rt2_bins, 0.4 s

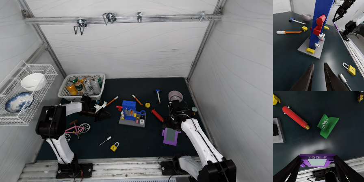R 210 -288 125, 28 -7 -96, -24 -97 0, 80. L 315 128 90, -3 -94 -35, -96 -7 27, 24. Camera -138 -58 879, 65 -1 -76, -2 -100 -1

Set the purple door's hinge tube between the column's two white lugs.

0 130 175 142 118 83 130 53 128 128 128 128 128 128 186
